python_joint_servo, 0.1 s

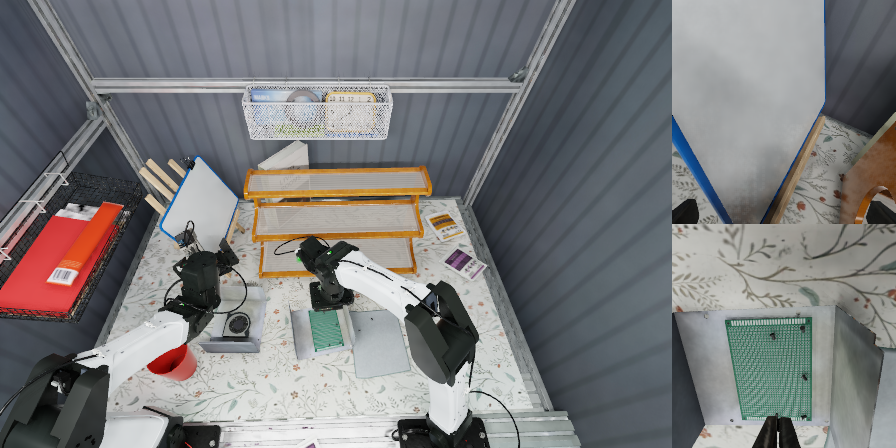R joints 42 111 88 -62 0 34, 287 -49 94, 6 6 -100, 14 -99 -5, 3. L joints -18 80 38 23 -34 -24, 407 269 191, 92 29 -28, 35 -91 21, 92. Camera -79 -46 880, 63 -3 -77, -3 -100 1
right.servo_j([0.729, 1.931, 1.537, -1.090, -0.001, 0.585])
right.gripper.move(0.003)
left.servo_j([-0.316, 1.401, 0.658, 0.399, -0.591, -0.419])
left.gripper.move(0.092)

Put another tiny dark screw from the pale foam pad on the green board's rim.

right.servo_j([0.774, 2.082, 1.572, -0.936, 0.004, 0.585])
right.gripper.move(0.000)
